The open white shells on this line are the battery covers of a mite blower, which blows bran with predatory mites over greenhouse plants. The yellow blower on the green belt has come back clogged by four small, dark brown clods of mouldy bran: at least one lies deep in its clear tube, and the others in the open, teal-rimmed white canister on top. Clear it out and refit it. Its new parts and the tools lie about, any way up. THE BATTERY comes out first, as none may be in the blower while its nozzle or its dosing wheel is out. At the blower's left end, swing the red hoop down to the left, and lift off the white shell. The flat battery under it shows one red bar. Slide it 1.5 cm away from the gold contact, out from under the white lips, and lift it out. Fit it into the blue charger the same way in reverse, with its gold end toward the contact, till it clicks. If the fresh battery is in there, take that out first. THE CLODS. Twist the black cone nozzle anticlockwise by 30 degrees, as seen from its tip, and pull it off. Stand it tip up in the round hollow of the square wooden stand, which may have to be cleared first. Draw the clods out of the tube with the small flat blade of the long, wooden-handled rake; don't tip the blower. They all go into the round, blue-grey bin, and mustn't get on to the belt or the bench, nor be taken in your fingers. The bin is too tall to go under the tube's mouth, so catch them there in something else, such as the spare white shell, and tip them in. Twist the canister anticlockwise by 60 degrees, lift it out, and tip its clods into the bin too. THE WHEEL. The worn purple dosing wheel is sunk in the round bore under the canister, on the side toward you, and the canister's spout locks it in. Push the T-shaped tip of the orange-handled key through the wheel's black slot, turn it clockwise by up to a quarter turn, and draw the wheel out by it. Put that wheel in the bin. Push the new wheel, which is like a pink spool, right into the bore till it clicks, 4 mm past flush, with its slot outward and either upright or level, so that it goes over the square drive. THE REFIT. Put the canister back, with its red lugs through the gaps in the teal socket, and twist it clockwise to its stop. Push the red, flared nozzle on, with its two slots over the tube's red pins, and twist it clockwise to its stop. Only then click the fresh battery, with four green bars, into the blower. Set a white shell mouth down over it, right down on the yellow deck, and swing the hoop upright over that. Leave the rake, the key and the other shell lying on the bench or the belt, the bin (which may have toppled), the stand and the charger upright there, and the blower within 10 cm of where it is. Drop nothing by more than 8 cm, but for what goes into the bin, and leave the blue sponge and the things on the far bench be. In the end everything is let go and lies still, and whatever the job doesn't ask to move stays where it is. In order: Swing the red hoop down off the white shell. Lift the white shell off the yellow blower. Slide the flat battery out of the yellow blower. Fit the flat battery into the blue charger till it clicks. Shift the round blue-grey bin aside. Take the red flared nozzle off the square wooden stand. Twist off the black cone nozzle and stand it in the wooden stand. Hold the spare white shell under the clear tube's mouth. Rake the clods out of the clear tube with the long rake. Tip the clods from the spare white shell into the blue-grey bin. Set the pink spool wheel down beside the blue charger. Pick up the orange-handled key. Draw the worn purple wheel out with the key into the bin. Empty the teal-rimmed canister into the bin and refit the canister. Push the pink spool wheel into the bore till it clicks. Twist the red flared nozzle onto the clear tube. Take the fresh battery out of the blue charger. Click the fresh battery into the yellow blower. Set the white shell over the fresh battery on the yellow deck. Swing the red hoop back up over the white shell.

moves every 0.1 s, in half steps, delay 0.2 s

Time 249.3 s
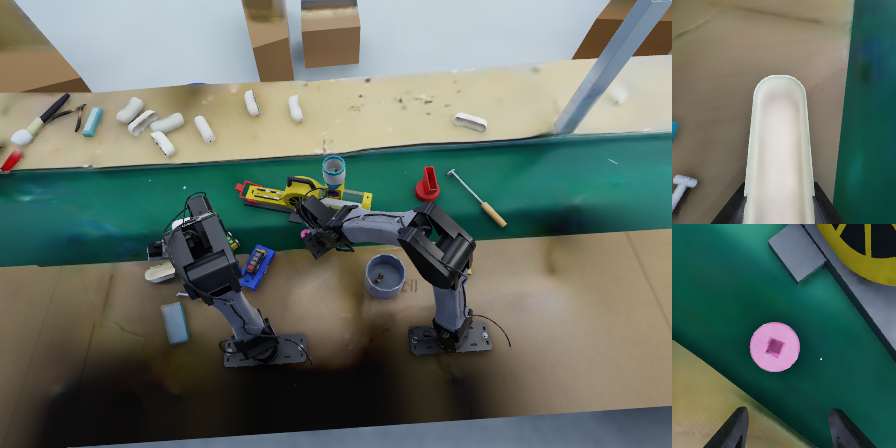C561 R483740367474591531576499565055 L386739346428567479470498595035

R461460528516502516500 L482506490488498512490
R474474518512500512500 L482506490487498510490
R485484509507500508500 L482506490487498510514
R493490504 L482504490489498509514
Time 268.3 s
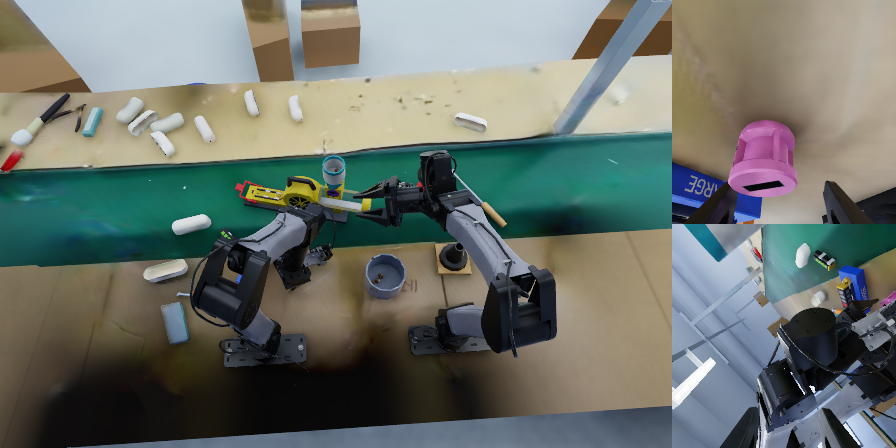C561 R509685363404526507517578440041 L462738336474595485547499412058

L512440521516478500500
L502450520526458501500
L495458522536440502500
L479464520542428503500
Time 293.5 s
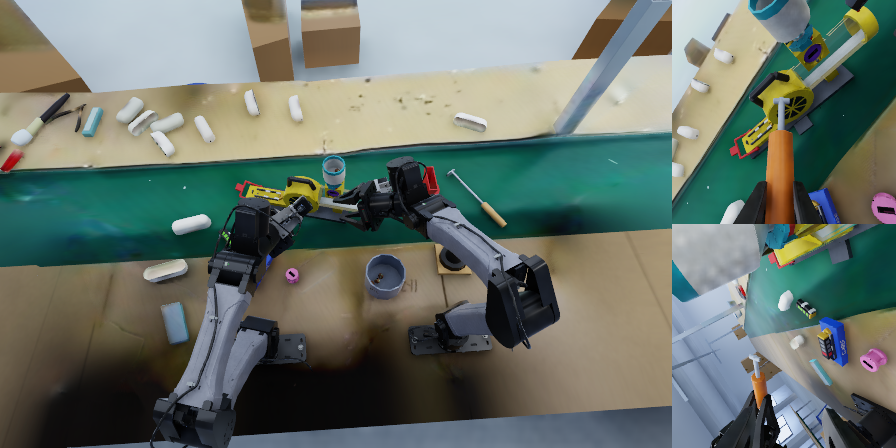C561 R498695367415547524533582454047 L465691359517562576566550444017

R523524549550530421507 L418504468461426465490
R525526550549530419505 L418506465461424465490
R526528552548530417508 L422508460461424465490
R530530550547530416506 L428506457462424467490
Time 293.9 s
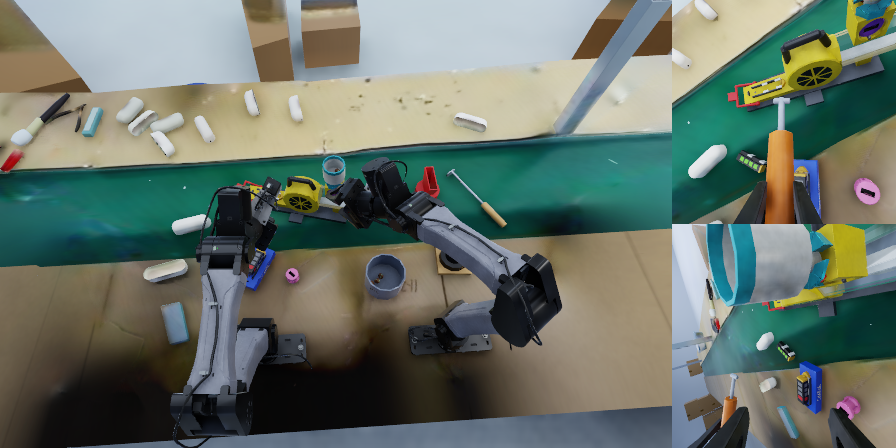C561 R496694370433560543552580470054 L453690358503572570587532463017

R530524545547532416507 L429506456463424466490
R527516542547532416505 L432506452464424468490
R527508537550532416507 L432506457467426468490
R528504535550532416505 L437506461468430470490
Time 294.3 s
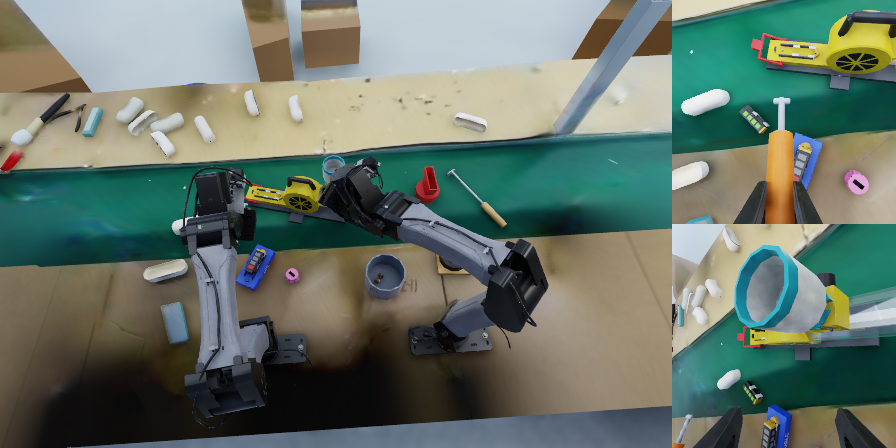C561 R495694375463566565577561482064 L439690356490583554599511501017

R526502528550532416507 L448504468474446476490
R524498525550532416505 L459500475478460483490
R519500519547530418507 L479500477484476489490
R515502514544528422505 L493502476489488493490
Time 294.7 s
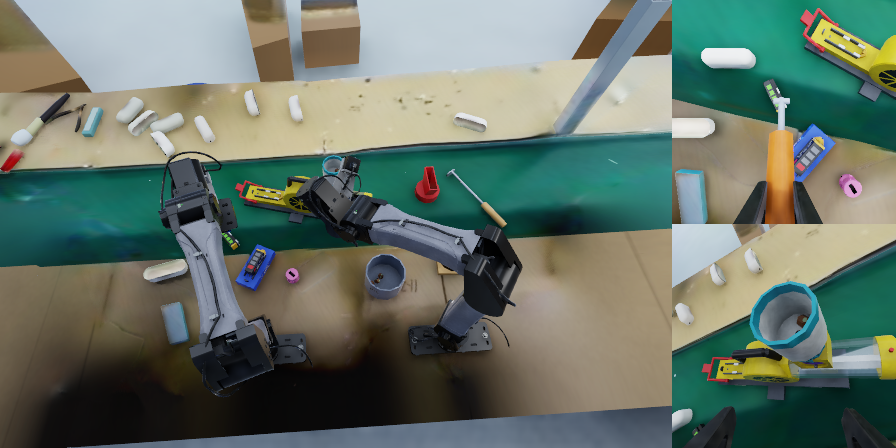C561 R493693379491557582592536485073 L428689355485590541595501532017

R508510509535520437500 L501504474490492495490
R505516504524514451500 L502504476490494495490
R505512501516512465500 L502504476490496495490
R504508502513510476500 L502502476490496495490
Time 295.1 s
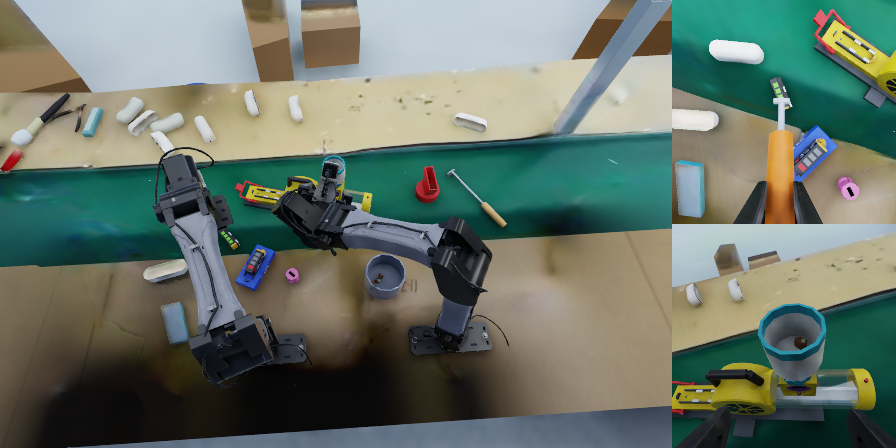C561 R491693380511543589597513482078 L426689355484591539593500538017

R507508500509508480500 L502502480491496496490
R510514497508506481500 L503500486493498497490
R508514498508506481500 L502502492
R508516498506506483500
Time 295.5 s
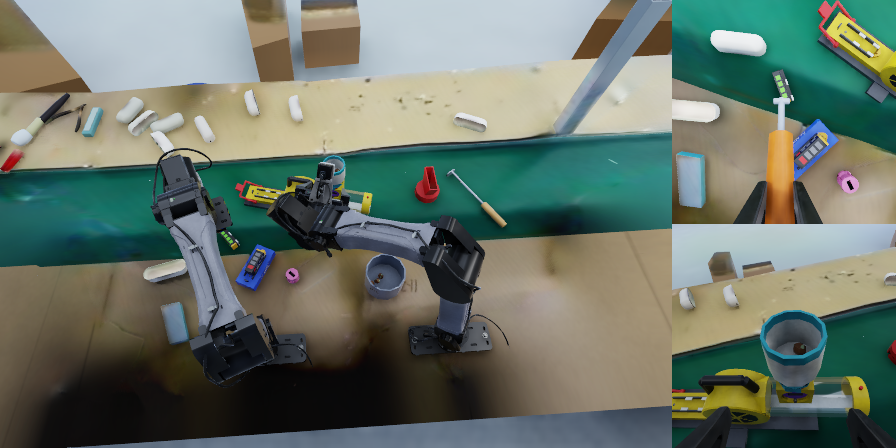C561 R491693381516539591598507480078 L426689353485592536592499540017

R508516498505506485500
R508512498504504488500
R508504498502502492500
R508504498
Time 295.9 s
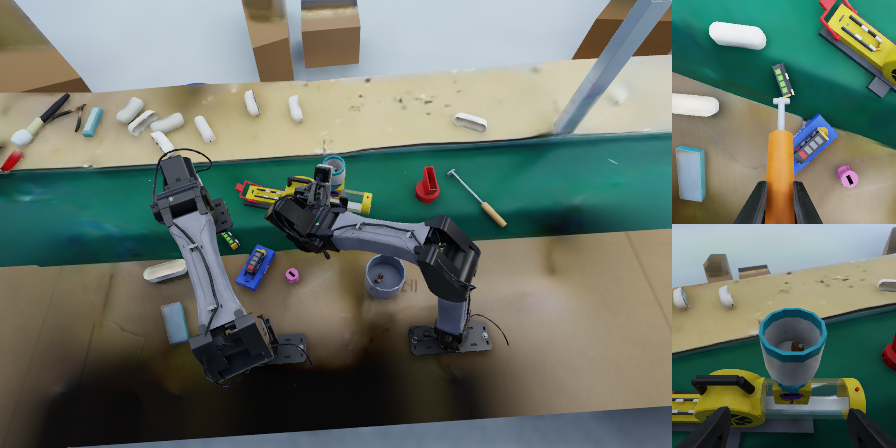C561 R491694381518536591598503479078 L426690352486593534592499540017

R505506497
R503508498
R503508498
R503508498
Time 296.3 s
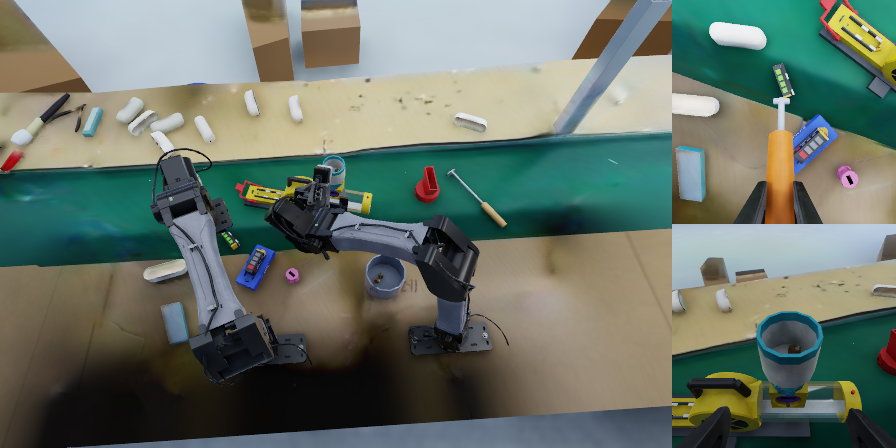C561 R492694381520534592598501478078 L426689352486593534592499540017

R502504499
hold
hold
hold
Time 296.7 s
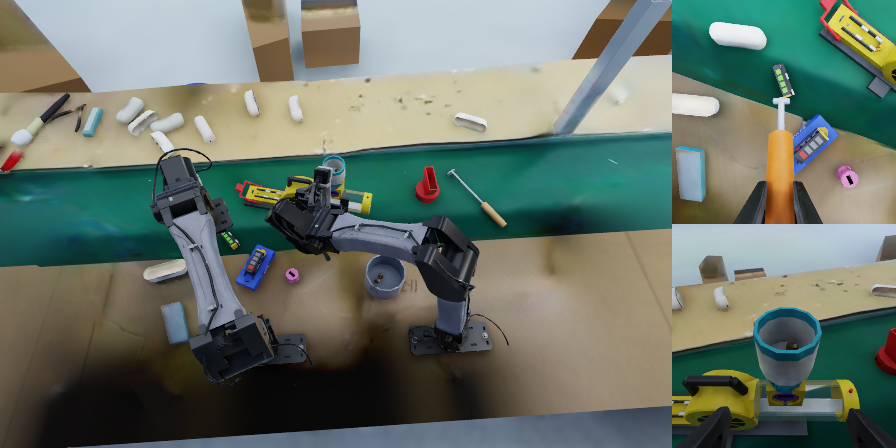C561 R492695381521534592598500478078 L426689352486593534592499540017

R494496517502496503500
R488492535503494505500
R494492555504494507500
R498488571506494510500
R503494575505496509500
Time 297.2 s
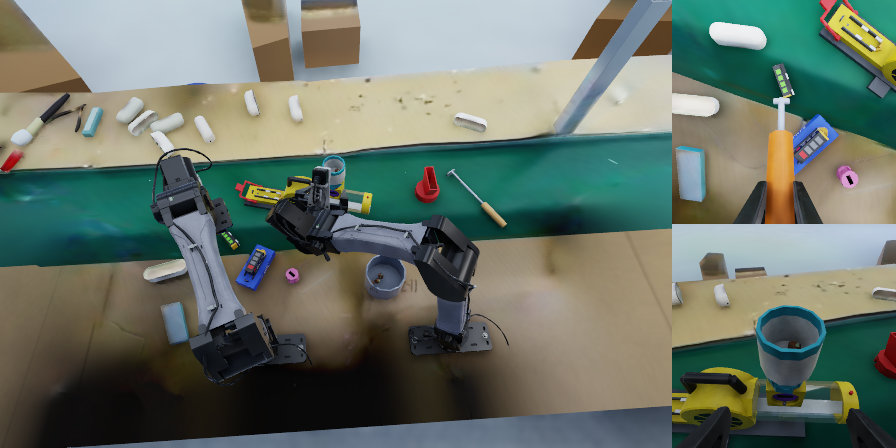C561 R492696381520534592598497480078 L426689352486593534592499540017

R503496571503496510500
R500498563503498510500
R503506556501500509500
R497506542501498509500
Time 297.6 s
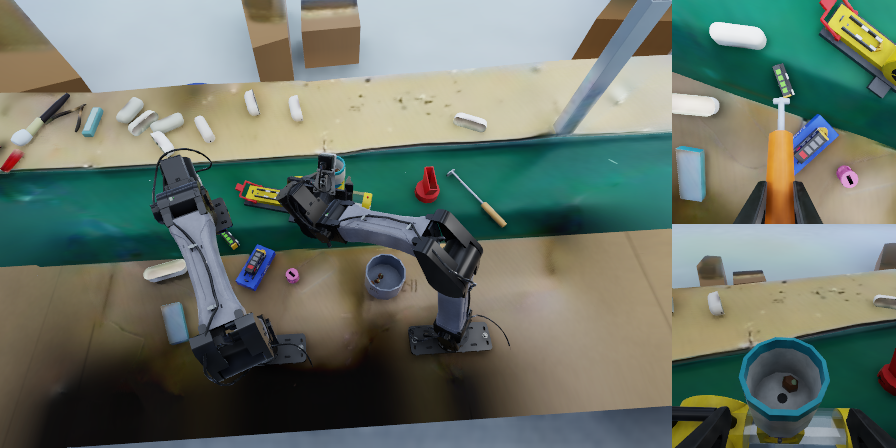C561 R495695392521533592598496479078 L426689352486593534592499540017

R490500527502498511500
R485492518504496511500
R485492514504496511500
R485492514504498511500
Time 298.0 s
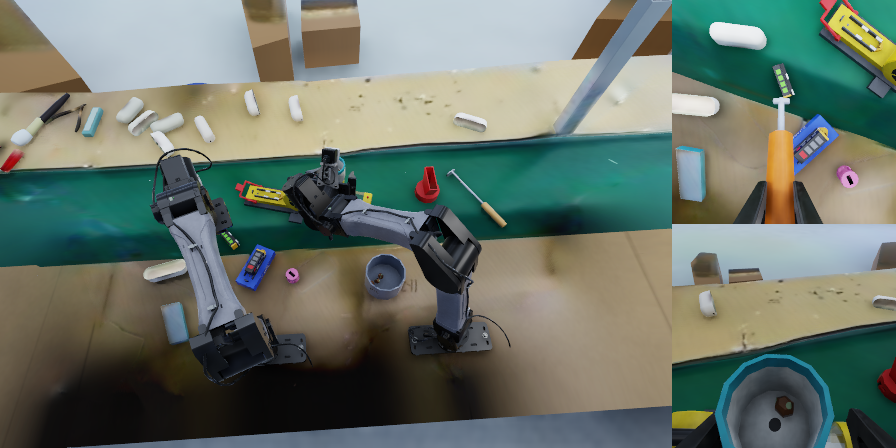C561 R497697396522534591597495478078 L426689352486593534592499540017

R487494513504498511500
R488496512503498510500
R493496511502498508500
R497494507
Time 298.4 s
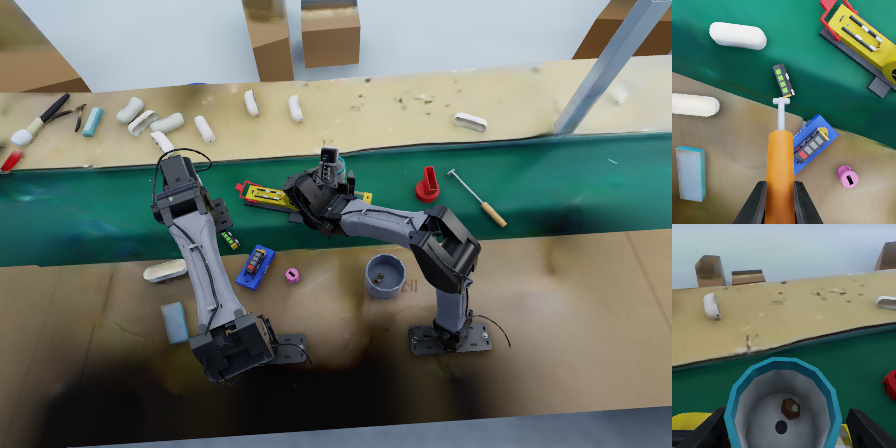C561 R496697397521533592598497479078 L426689352486593534592499540018

R498496504
hold
hold
hold
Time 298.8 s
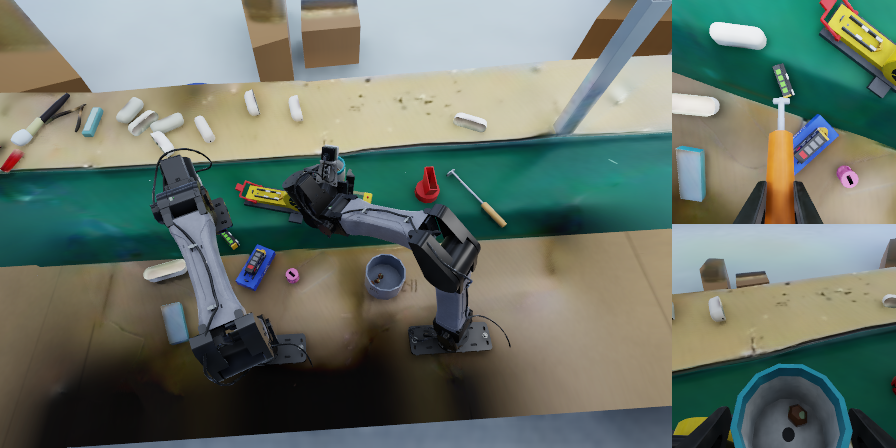C561 R495696398519533592598500480078 L426689352486593534592499540018

R500498500500500500460
R500498500500500500460
R500498500500500500460
R500498500500500500460
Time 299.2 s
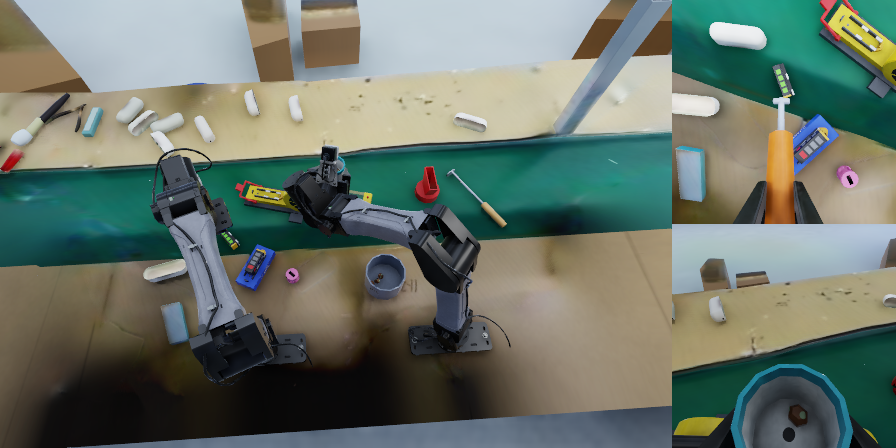C561 R495696398519533592598500480058 L426689352486593534592499540018

R500498500500500500460
R500498500500500500460
hold
hold
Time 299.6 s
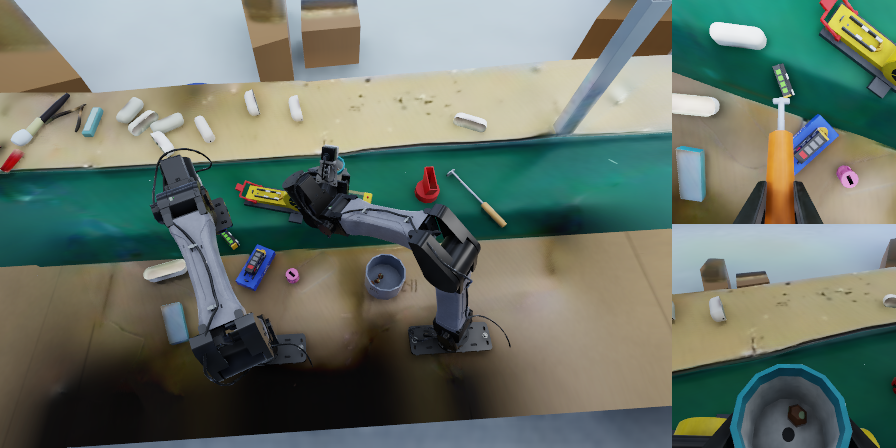C561 R495696398519533592598500480056 L426689352486593534592499540018

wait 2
R486490504501484502490
R472484508505466504490
R468484505505452504490
R469482502506442510490
R469484500504436511490
R470486497503434512490
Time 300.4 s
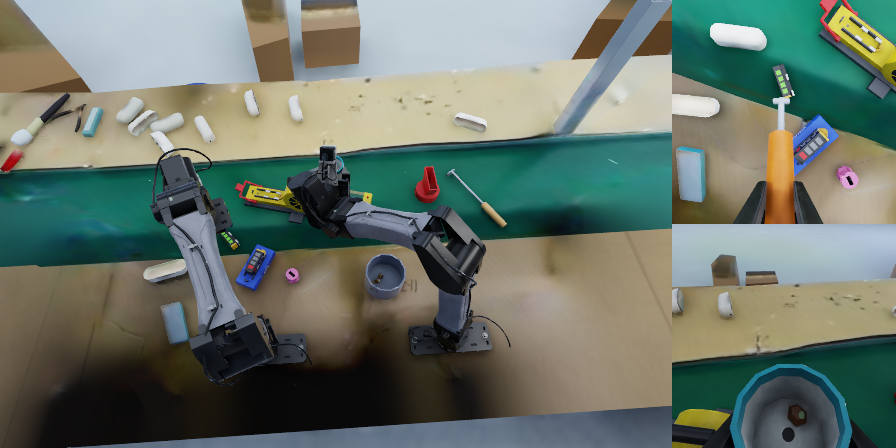C561 R495696398511533594599495490056 L426689352486593534592499540018

R471488494503434510490
R470490490503434510490
R469490488504434507490
R470492485504432507490
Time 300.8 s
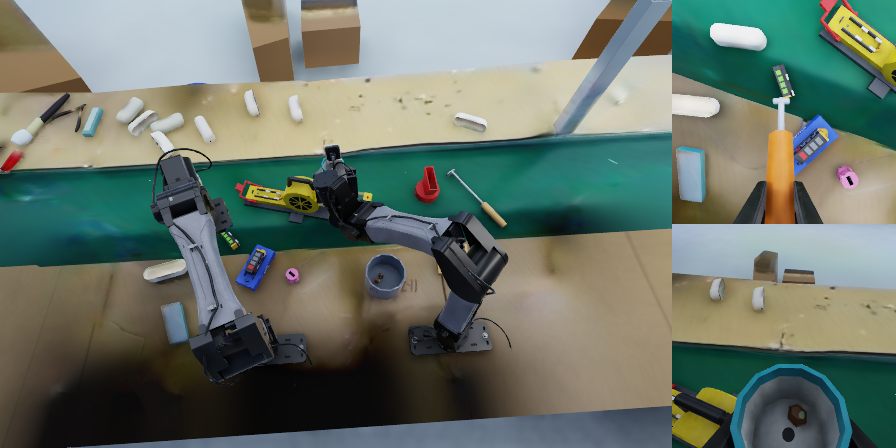C561 R495696398489534593599497513056 L426689352486593534592499540018

R471492483504432507490
R472494480506432506490
R476494479506434506490
R479494480506436506490
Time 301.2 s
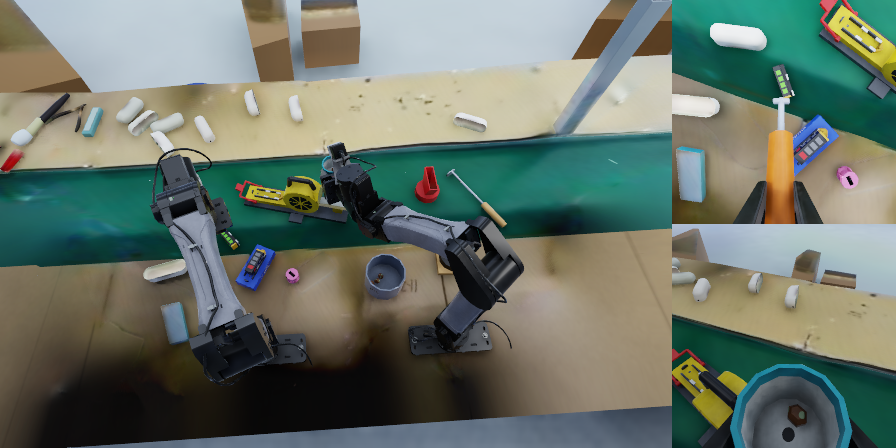C561 R494696398462536586591499541056 L426689352486593534592499540018

R490496487505452504490
R501496497507466503490
R500496496507478503490
R500496496507488503490
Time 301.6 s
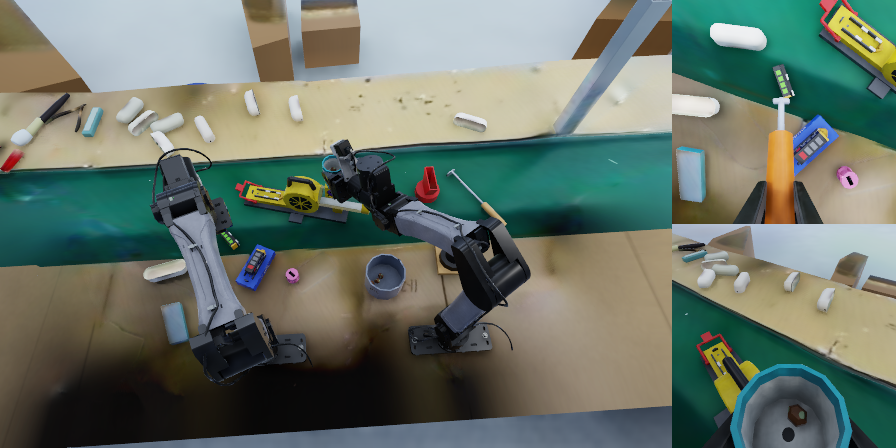C561 R494696398444536574580500560056 L426689352486593534592499540018

R500496496507494503490
R501496497507496503490
R501496497507498503490
R501496497507498503490
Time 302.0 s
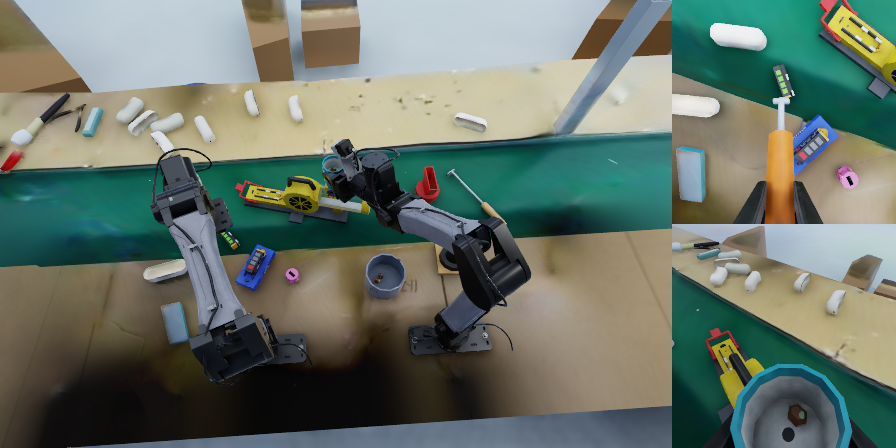C561 R494696398438536570575500566056 L426689352486593534592499540018

R502496499505498504490
R502496499
R502496499
R500496500
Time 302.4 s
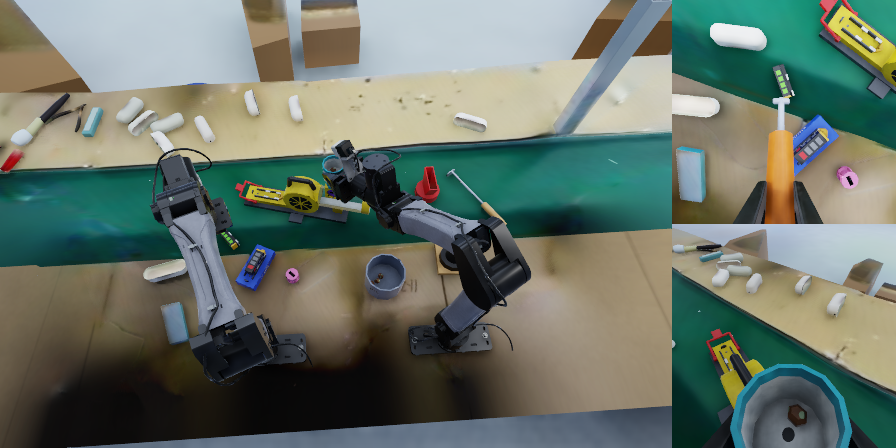C561 R494696398437534570575500567056 L426689352486593534592499540018

hold
R500496500
hold
R500496500
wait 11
R495488496503494501490
R491478493507488503490
R490476492507480503490
R490476492507476503490
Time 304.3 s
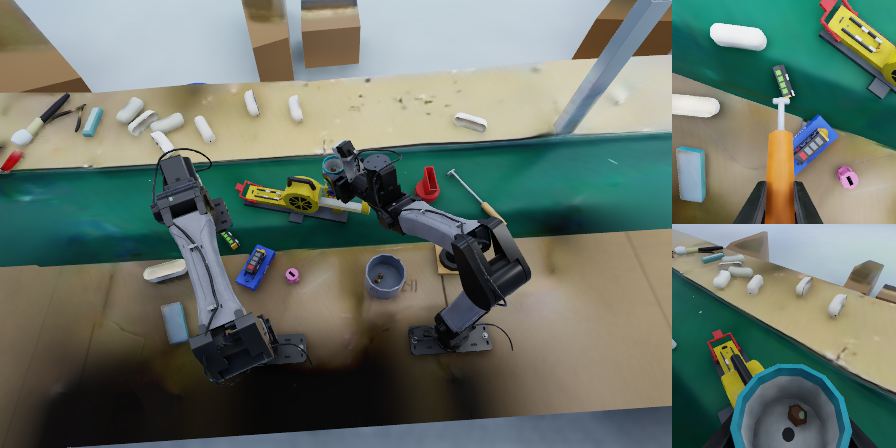C561 R494696398436533570574500567056 L426689352486593534592499540018

R492474495507476503490
R495474499507478503490
R499472505505490504490
R503472512505500504490
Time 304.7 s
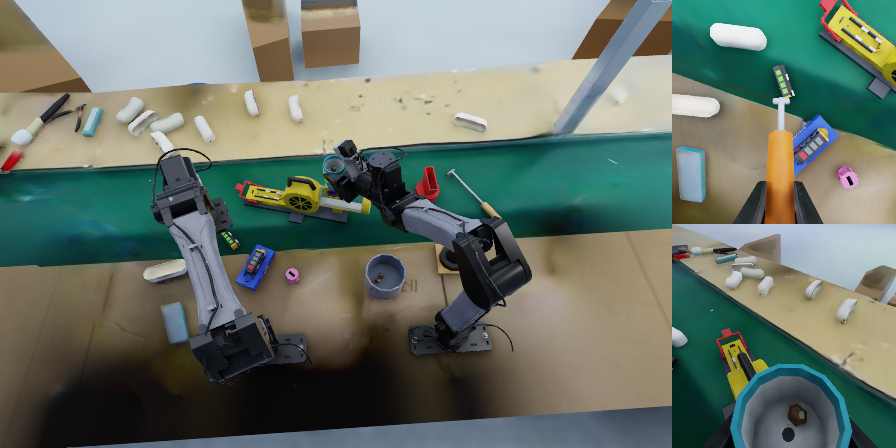C561 R494696397431532565568500573056 L426689352486593534592499540018

R499472510504508502490
R498470508505512504490
R497468507505506504490
R498464508508500505490
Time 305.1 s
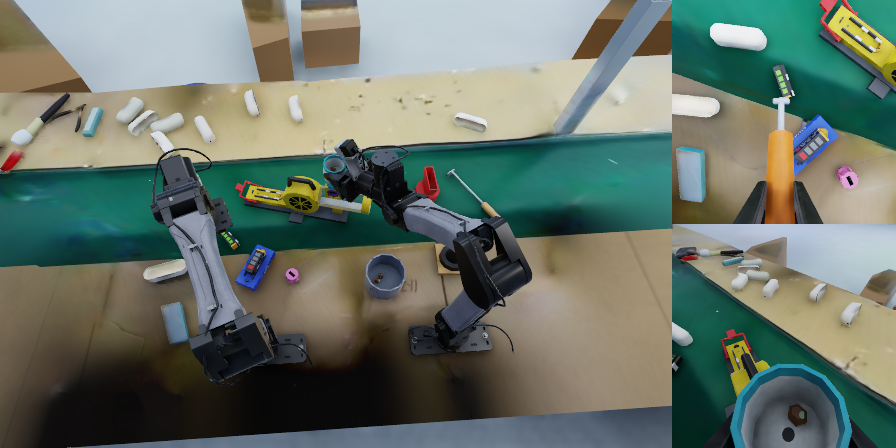C561 R495695397429531563567500575056 L426689352486593534592499540018

R497464507508498505490
R496464505508498505490
R496464505508500505490
R496464505508500505490
R496464505508500505490
R496464505508500505490
R496464505508500505490
R496466505507500503490
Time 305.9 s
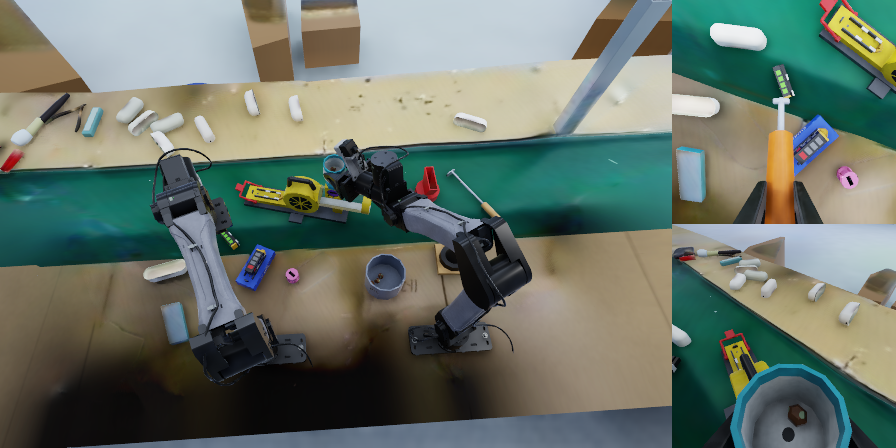C561 R494695397430531564567500574056 L426689352486593534592499540018

R499468505507500503490
R498470504508500505490
R498472504508500505490
R498490501
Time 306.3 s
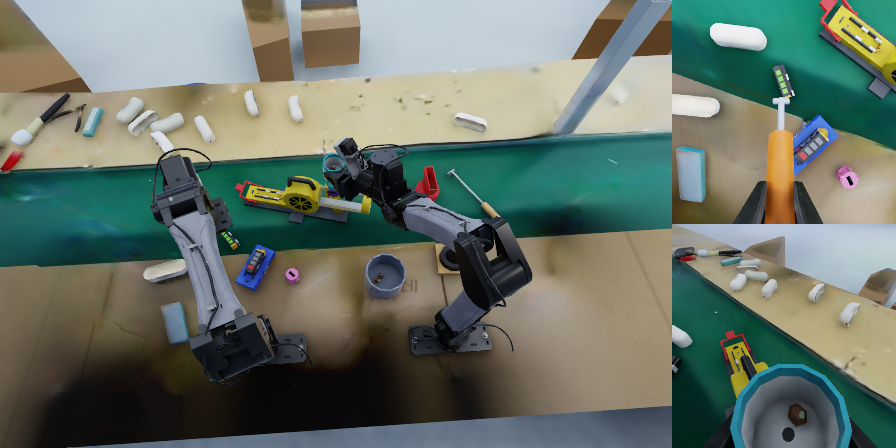C561 R494694397430531564567500574056 L426689352486593534592499540018

R500506500
R501524497493500497490
R502530496491500496490
R502530496492500495490
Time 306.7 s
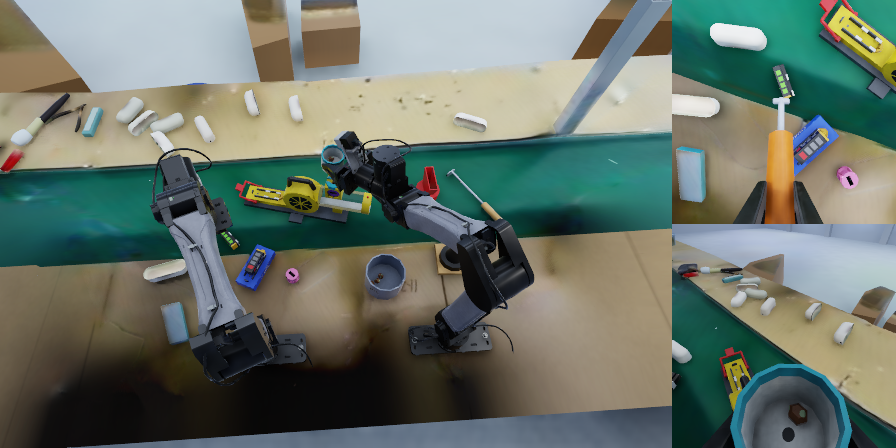C561 R494687398428524566567498574056 L426689352486593534592499540018

R502530496492500495490
R502528496492500495490
R502528496492500495490
R502528496492500495490
R502528496492500495490
R502526496492500495490
R501518497493500497490
R500512500
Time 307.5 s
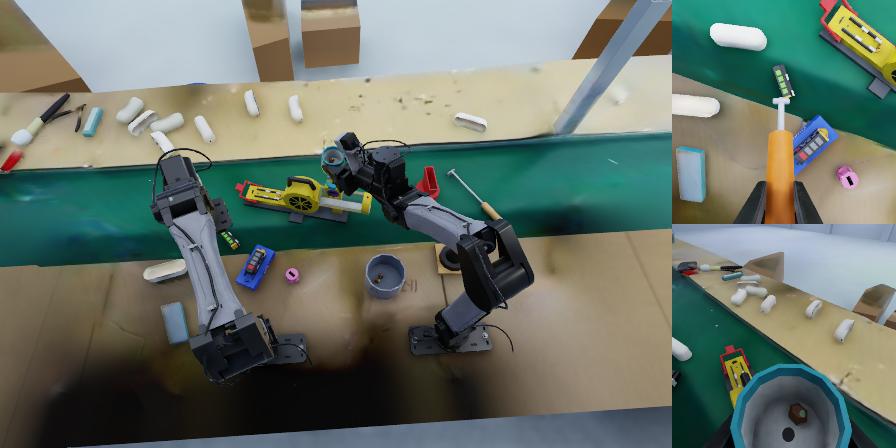C561 R494688398429525565567498574056 L426689352486593534592499540018

R500508500
R498506501
R498504501
hold
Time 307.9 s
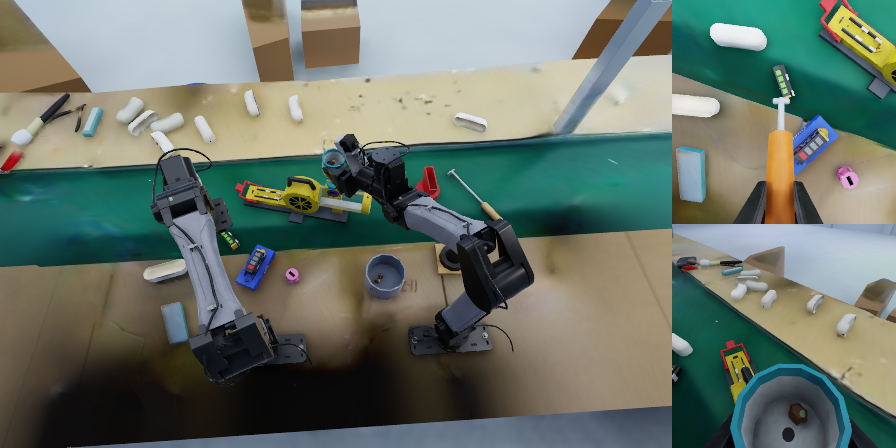C561 R494690398429527565567499574056 L426689352486593534592499540018

R501504497492500498490
R502502492485498495490
R511494472472500496490
R518474456464500498490
R535476418453502500490
R552488380443500499490
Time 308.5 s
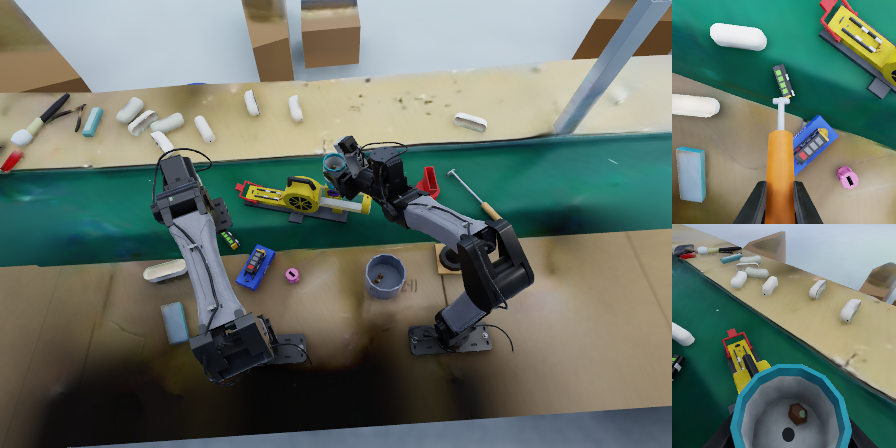C561 R495693397430535563567502574056 L426689352486593534592499540018

R563508345438498498490
R566544327432496496490
R567574332431498495490
R563584334431498495490
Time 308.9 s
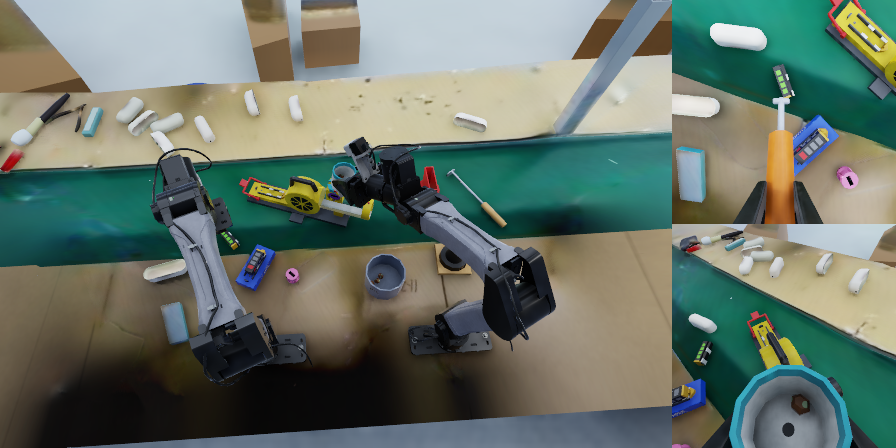C561 R500689386431544558569514571056 L426689352486593534592499540018

R563572334432500496490
R562556332434502500490
R562548335437502500490
R562548335438504502490
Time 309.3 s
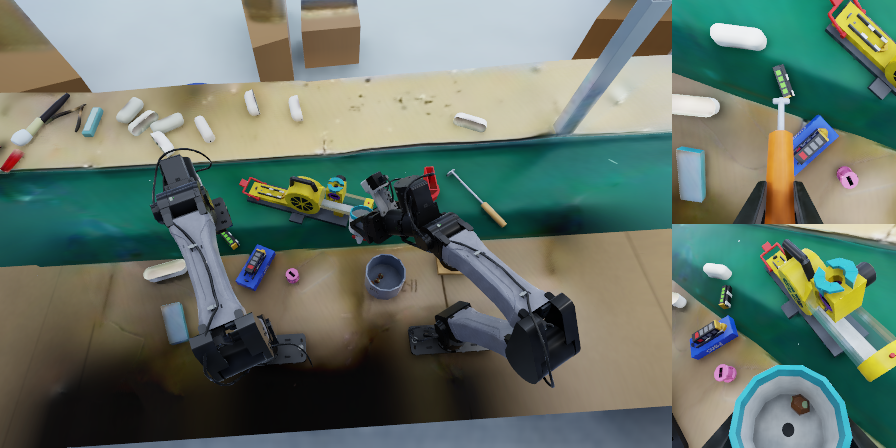C561 R511700362434563541570533563056 L426689352486593534592499540018

R557548354446502500490
R549550372453502500490
R535540407466500502490
R523530433478500502490
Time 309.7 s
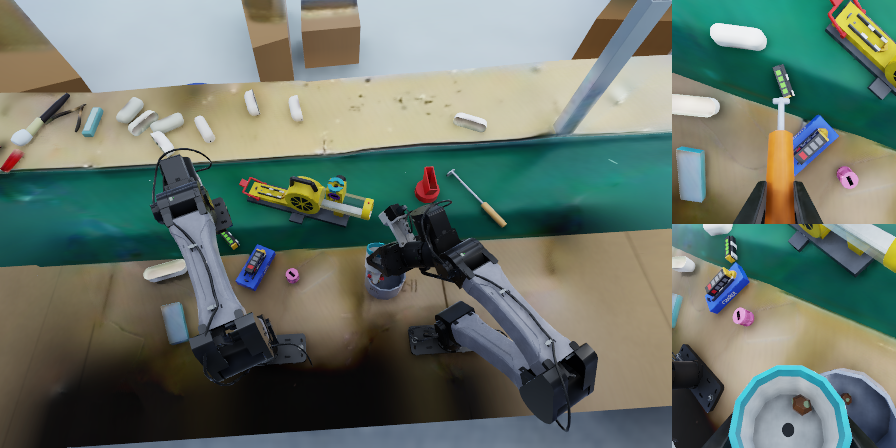C561 R521707338435571526572548550056 L426689352486593534592499540018

R512512458486498504490
R504504472490498503490
R499498479491498505490
R498498480493498504490
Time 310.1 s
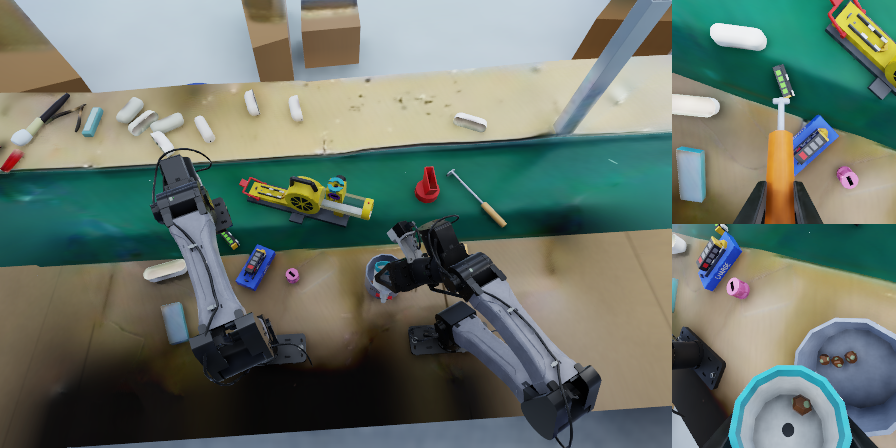C561 R525712331436574521573551545056 L426689352486593534592499540018

R498498480493496504490
R498498480493496504490
R500498484495496503490
R498498489
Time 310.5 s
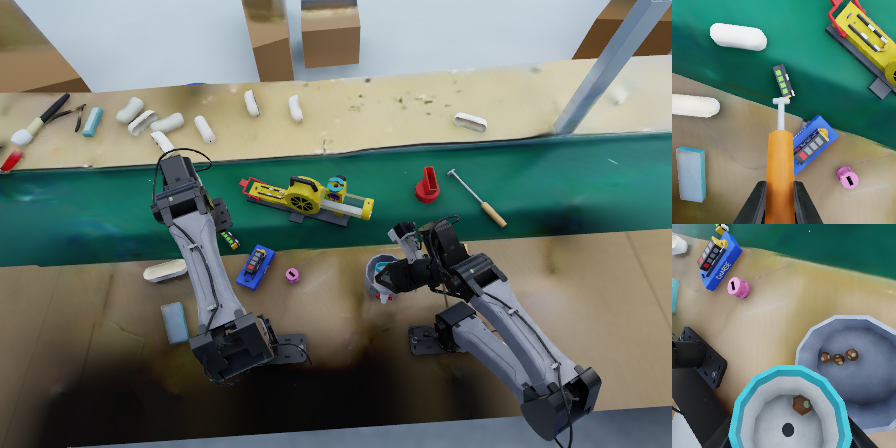C561 R525712330435574520573552544056 L426689352486593534592499540018

R499498494
hold
hold
hold
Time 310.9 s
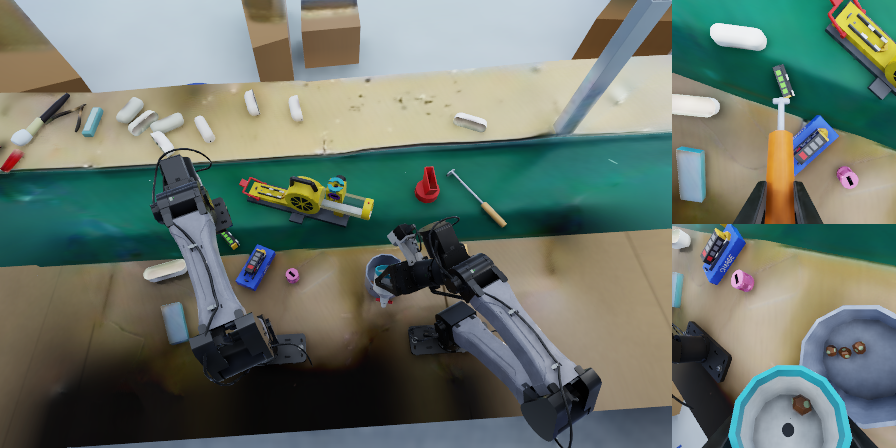C561 R525712328434574517572554543056 L426689352486593534592499540018

hold
R496500498488506503490
R492500495475512508490
R489500497458522511490
R489502502446528511490
R490504506441530510490
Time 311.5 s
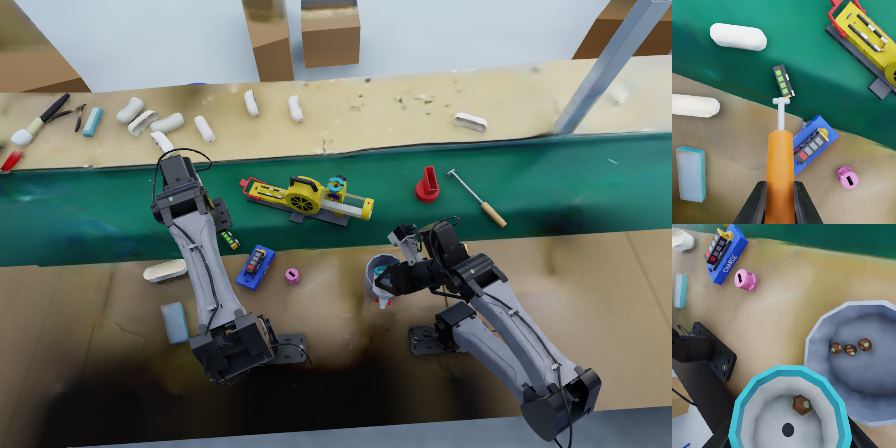C561 R525712327433573516571557541056 L426689352486593534592499540018

R488498507442530512490
R487490510447530516490
R488484512450528518490
R488480512455526518490
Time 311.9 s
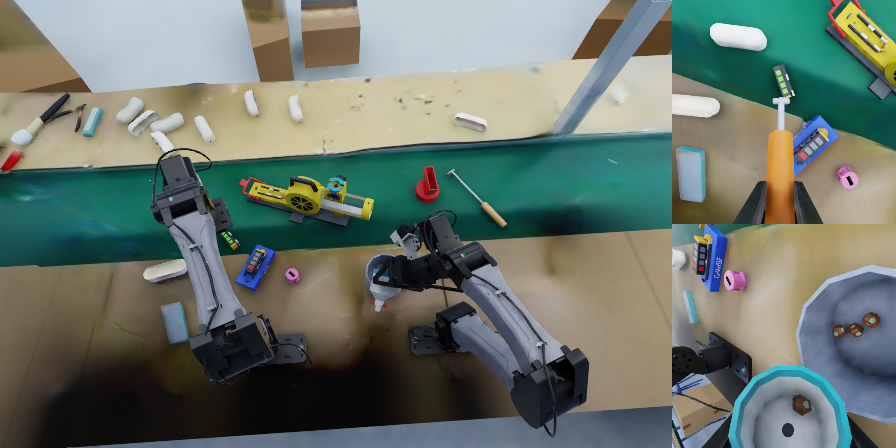C561 R524715328432573503573568509056 L426689352486593534592499540018

R488480512456524517490
R489478509459524520490
R491480512459526520490
R493480511460524522490
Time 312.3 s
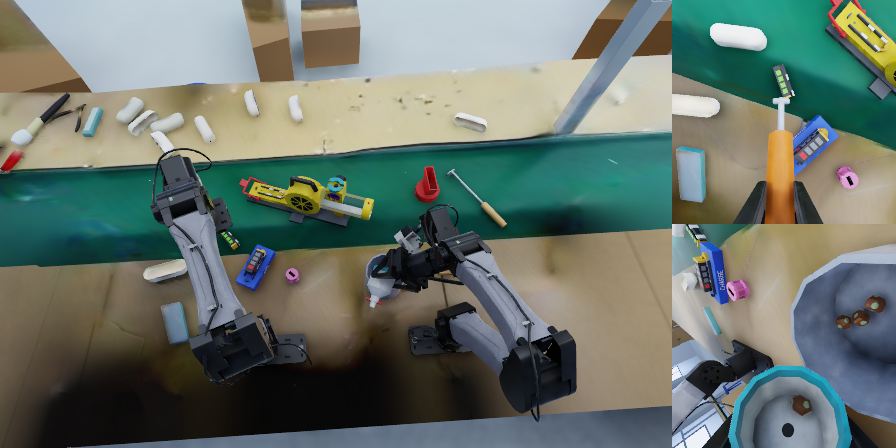C561 R523716330427568496568572483056 L426689352486593534592499540018

R492482510458524523490
R493482509457522526490
R494484506456522529490
R498486504455520530490
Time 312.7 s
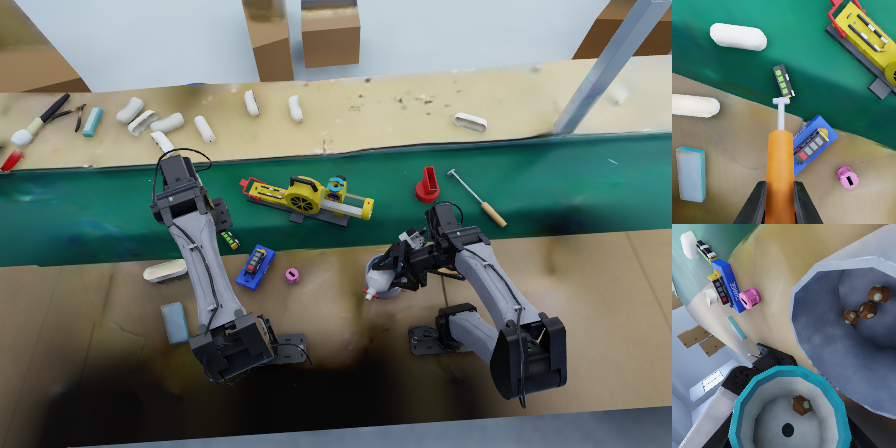C561 R523715332420560495557572461056 L426689352486593534592499540018

R498488501455520530490
R501490497453518531490
R502490496451518532490
R502494496455516527490
